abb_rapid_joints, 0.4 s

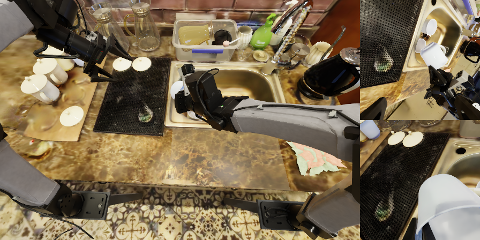R joints 47 111 68 8 5 23, 375 27 269, 62 53 -59, 46 -85 -28, 8. L joints -4 111 107 -73 41 -30, 401 212 378, 11 -66 -75, 33 -69 65, 92. Camera 56 0 734, 43 3 -90, 4 -100 -2
T_ROB_R: MoveAbsJ [46.5,111.0,68.1,7.8,5.1,22.8], vmax, fine, tool0;
T_ROB_R: g_MoveTo 8.1;
T_ROB_L: MoveAbsJ [-4.2,111.3,107.2,-73.0,41.0,-30.5], vmax, fine, tool0;
T_ROB_L: g_MoveTo 92.0;

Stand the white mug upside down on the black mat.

T_ROB_R: MoveAbsJ [51.1,111.5,62.8,37.2,9.7,25.6], vmax, fine, tool0;
T_ROB_R: g_MoveTo 0.0;
T_ROB_L: MoveAbsJ [-4.8,116.4,108.7,-71.2,53.6,-34.8], vmax, fine, tool0;
